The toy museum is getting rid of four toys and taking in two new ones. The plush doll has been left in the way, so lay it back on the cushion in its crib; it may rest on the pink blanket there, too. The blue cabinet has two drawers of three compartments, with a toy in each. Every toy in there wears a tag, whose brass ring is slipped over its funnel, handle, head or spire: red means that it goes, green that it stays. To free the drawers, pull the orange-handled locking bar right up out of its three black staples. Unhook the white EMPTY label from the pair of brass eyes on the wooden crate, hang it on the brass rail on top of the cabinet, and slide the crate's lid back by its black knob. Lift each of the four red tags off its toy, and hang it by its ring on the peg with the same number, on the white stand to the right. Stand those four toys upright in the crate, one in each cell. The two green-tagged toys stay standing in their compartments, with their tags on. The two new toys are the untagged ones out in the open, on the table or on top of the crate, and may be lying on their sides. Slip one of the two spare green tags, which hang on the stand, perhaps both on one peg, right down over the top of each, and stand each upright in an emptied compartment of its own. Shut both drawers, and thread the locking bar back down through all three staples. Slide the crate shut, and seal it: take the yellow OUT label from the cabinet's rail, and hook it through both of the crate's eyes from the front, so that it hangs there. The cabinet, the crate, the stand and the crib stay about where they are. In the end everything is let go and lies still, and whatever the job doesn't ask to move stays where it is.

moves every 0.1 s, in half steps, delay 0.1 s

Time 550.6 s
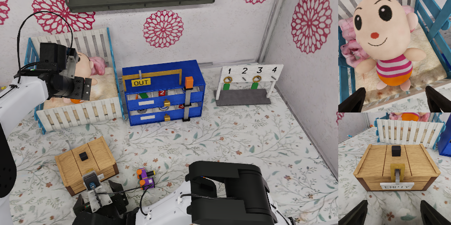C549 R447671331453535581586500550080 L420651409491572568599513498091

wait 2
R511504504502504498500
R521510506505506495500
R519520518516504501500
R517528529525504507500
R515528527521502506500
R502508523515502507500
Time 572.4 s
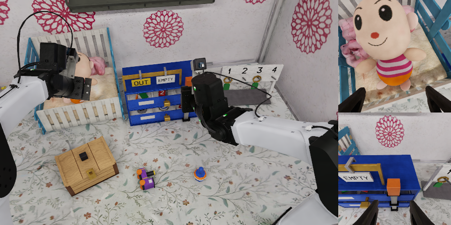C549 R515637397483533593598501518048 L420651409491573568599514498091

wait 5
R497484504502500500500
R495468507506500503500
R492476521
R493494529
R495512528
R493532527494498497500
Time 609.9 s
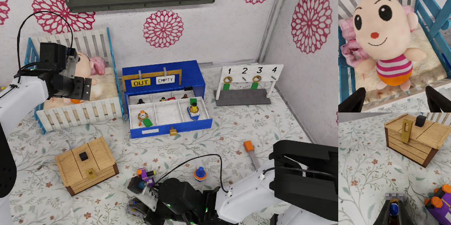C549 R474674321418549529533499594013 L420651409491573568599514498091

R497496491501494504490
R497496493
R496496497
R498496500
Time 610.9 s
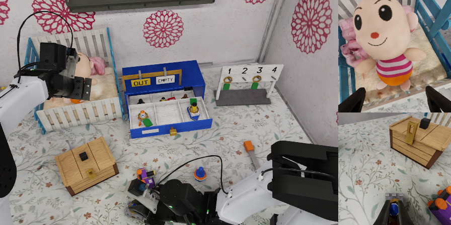C549 R473674320416547527530499595014 L420651409491573568599514498091

R500500502500502500512
hold
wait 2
R529492497499506496500
R558480494497510491500
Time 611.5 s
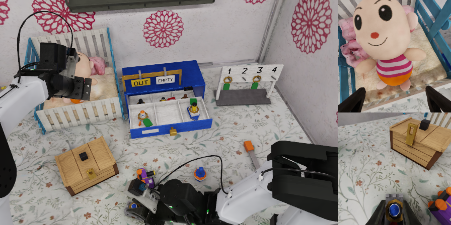C549 R473674319416547527530499595027 L420651409491573568599514498091

R566476493495512491500
R567468490491516482517
R569478480486518467517
R576500473482518454509
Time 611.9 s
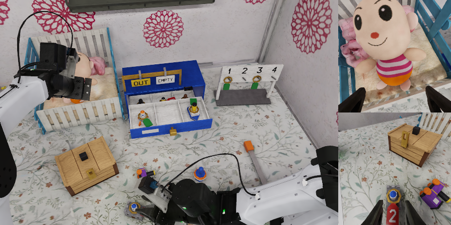C549 R482666316418550530534501594043 L420651409491573568599514498091

R574508474482518452500
R576530481484516452500
R558546496489512459500
R533540508495508473500
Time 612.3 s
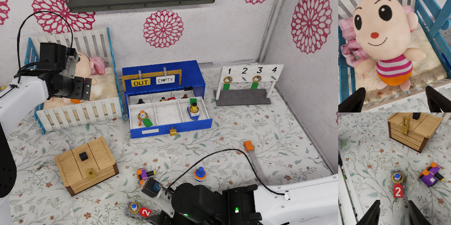C549 R490666312430565529539501592043 L420651409491573568599514498091

R509526516499506486500
R498514514499504494500
R492506513
R486502512
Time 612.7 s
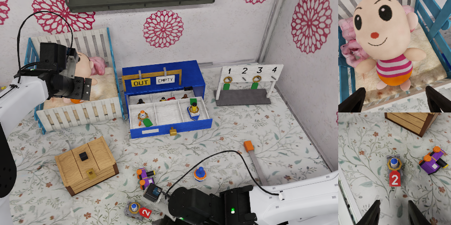C549 R491672312435571529540499592043 L420651409491573568599514498091

R484502509500502502500
R484504509500500500500
R488500508
R488494508
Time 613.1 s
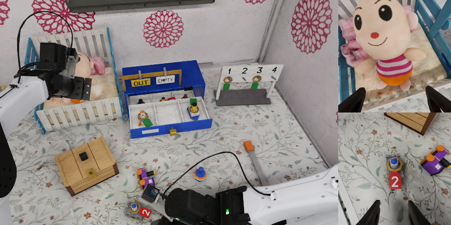C549 R490674313436572529540498592043 L420651409491573568599514498091

R491488506
R491488506
R493488507
R493488507
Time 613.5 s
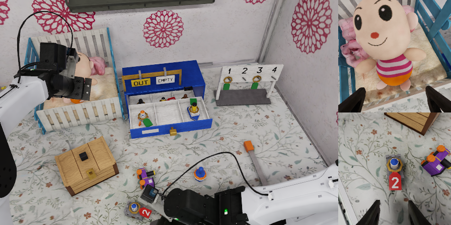C549 R490674313436571529539498592043 L420651409491573568599514498091

R493490505
R495492503
hold
hold
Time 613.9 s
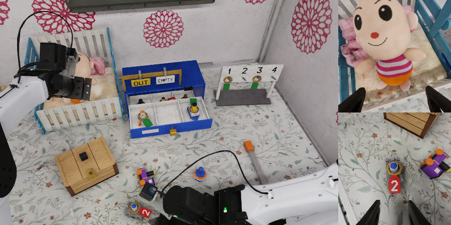C549 R489673314435570529540499592043 L420651409491573568599514498091

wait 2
R494510501500498500500
R489516502502496502500
R485520503
R485516503
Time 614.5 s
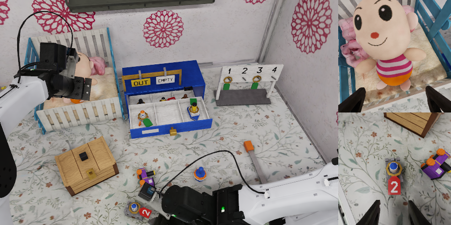C549 R487674314435571528539499592043 L420651409491573568599514498091

R487516506
R491514505
R491514506
R491514505500502502500
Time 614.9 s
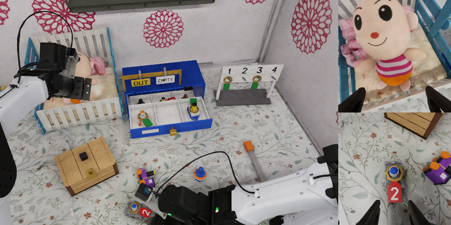C549 R485676315434570528538499592043 L420651409491573568599514498091

R493514505
R495508503
R495502503
hold
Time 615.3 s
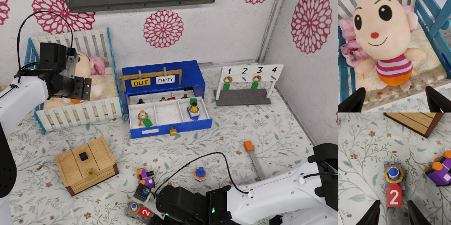C549 R485678315435570528538498592043 L420651409491573568599514498091

hold
hold
hold
hold
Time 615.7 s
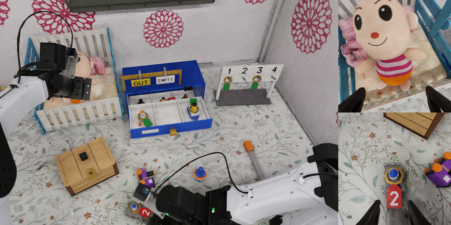C549 R484677315434570528538499592043 L420651409491573568599514498091

hold
R504504501
R504504499
R506506499
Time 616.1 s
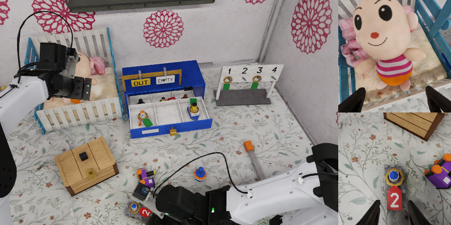C549 R484677316434569529538499592043 L420651409491573568599514498091

R506506499
R506506499500500498467
R504504499500500498467
R502502498500500498482
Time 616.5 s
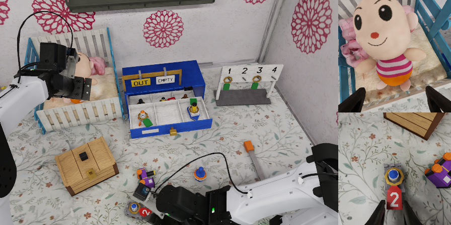C549 R484678316434569528539499592024 L420651409491573568599514498091

R502502500500500498490
R502502500500500498490
R502502500500500498490
R496488501504502503490
R489476502506502503490
R492462499506500501490
R495450495
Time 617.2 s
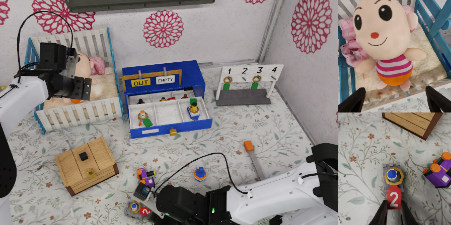C549 R484677316434569530539498592021 L420651409491573568599514498091

R495436493
R495428495
R494430497
R496432499
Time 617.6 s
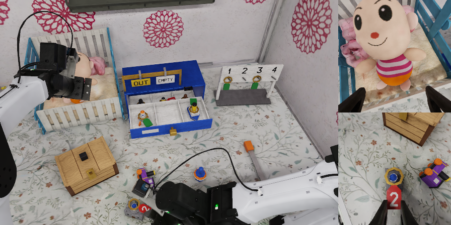C549 R484670316434569530539497592021 L420651409491573568599514498091

R521448518504508501490
R547462535506516499490
R555474542508518499490
R566480552510524502490
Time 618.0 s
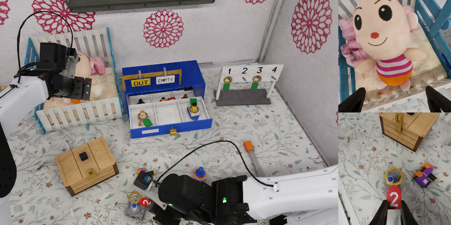C549 R486663318434567533542497591021 L420651409491573568599514498091

R571486557512524502490
R574480562513526504490
R553478546511520504490
R549478545513518504490
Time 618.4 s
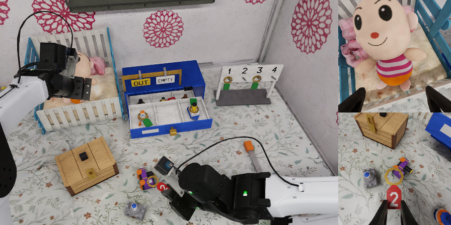C549 R497660327438564545555494584021 L420651409491573568599514498091

R554480548513520504490
R568478561515524505490
R551478546513518504490
R545474547515514505490
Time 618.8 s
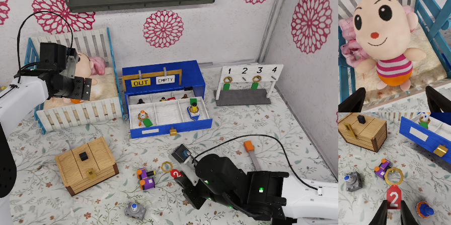C549 R506657335441559556565492576021 L420651409491573568599514498091

R546474551517514507490
R552470560518516511490
R548464561520516514490
R544462561522514512490
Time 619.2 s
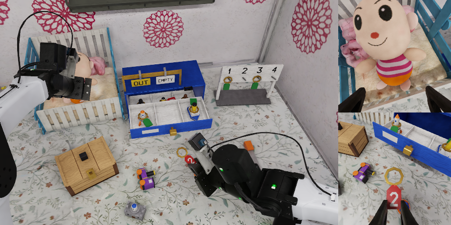C549 R515656344448554566574489567021 L420651409491573568599514498091

R542462562523514510490
R527466543519506509490
R524466547519506509490
R529468552521508510490
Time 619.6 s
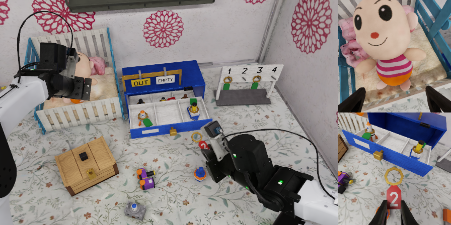C549 R524654353455548576582487556021 L420651409491573568599514498091

R541468564523514508490
R526472547519506507490
R524466549521506508490
R527462556523506510490
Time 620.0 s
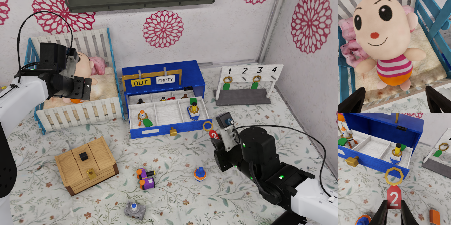C549 R532653362463543582587486547021 L420651409491573568599514498091

R541460568525512510490
R525462551523506508490
R519450552527504511490
R520440560528506513490
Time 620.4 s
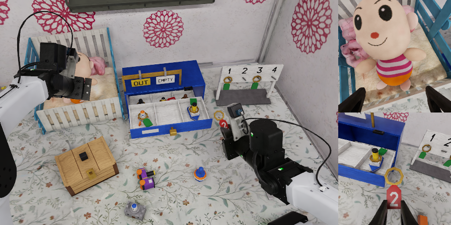C549 R540651371470537588592486537021 L420651409491573568599514498091

R530438572530510515490
R523436563528508515490
R520428569532508516490
R525424576534510516490
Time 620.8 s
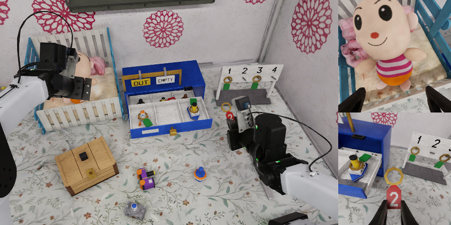C549 R546652379476533591595488529021 L420651409491573568599514498091

R535430588533512518490
R528434572532510516490
R528432572532510516490
R529430576534510516490
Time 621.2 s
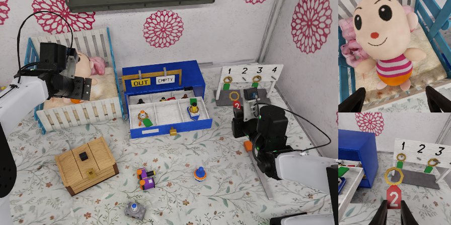C549 R552651390483527595598491520021 L420651409491573568599514498091

R542436587532514516490
R531442568528510513490
R531440566528510511490
R532440569531510510490
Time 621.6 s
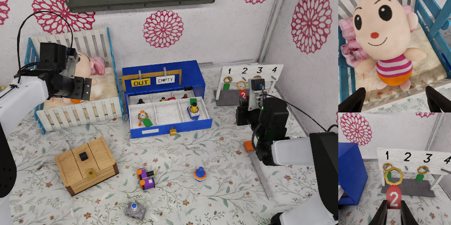C549 R558650400490520597599495511021 L420651409491573568599514498091

R539446576529512509490
R535450565527512509490
R520466538521506506490
R509478518516504503490
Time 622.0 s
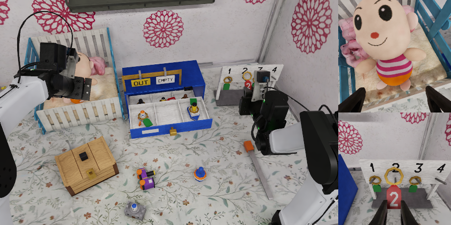C549 R564649410495513599600498505021 L420651409491573568599514498091

R505490505512502502490
R504496501508502501490
R502498500508500501490
R504502501506500501490
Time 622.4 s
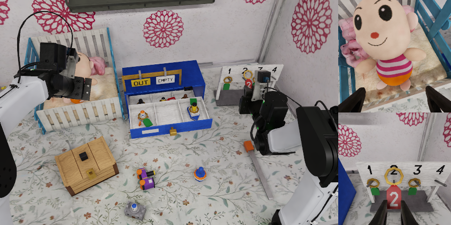C549 R564649411496511599600499504021 L420651409491573568599514498091

R504502503506500501490
R502504502
R502504502
R502504500
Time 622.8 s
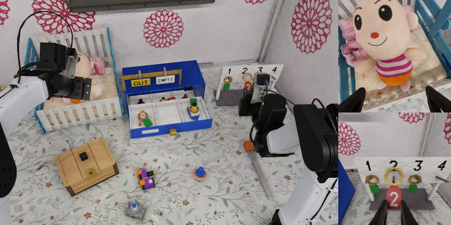C549 R564653411496512599600499504021 L420651409491573568599514498091

hold
R502490502506500501490
R502484502506500501490
R502486502506500501490
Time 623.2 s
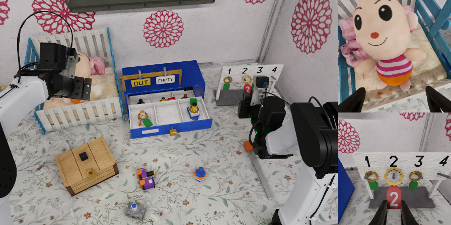C549 R564654410496512599600499504021 L420651409491573568599514498091

R502486502506500499490
R502486502506500499490
R502486502506500499490
R502488502
R502492502
R502494502
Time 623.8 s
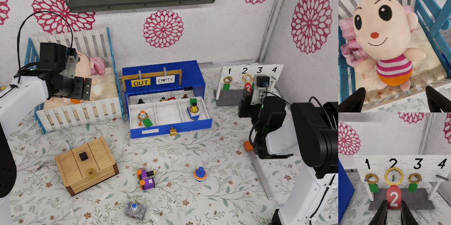C549 R565653411496510599600499504021 L420651409491573568599514498091

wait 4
R499508496498500500490
R497516491496500499490
R497522491498498500490
R495530493
